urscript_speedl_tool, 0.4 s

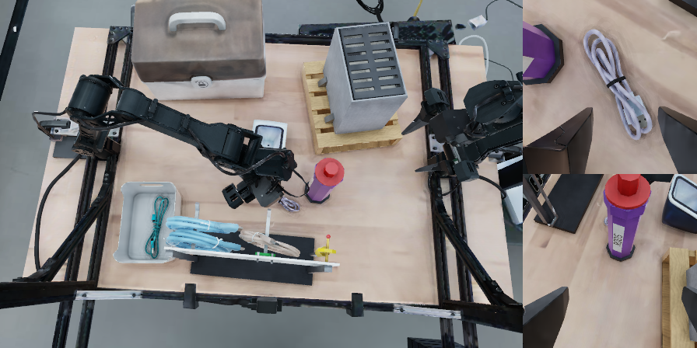R 301 686 240, -64 76 -15, -23 0 97, 77. L 17 878 206, 35 92 -16, -82 23 -52, 45. Camera 942, 0 96 27, 100 0 0

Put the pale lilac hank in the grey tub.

speedl(in_tool([0.000, 0.000, 0.000, 0.00, 0.00, 0.00]), a=5) # right
rq_move(8) # right
speedl(in_tool([0.016, -0.005, 0.104, 0.14, -0.03, -0.13]), a=5) # left
rq_move(110) # left
